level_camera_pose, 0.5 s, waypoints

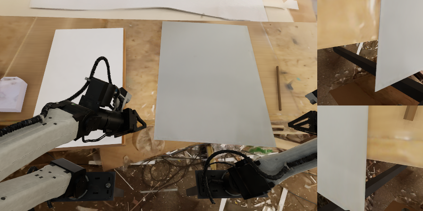R 473 567 223, -57 79 22, 81 58 3, 44. L -57 564 214, 62 77 14, 78 -63 0, 45. Camera 618, 2 89 46, 100 -2 0
R618642306443579522581558503044 L486641303562577514578437500045

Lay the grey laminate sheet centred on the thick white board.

R613645306431570520571571496043 L488640305566574517575434497044
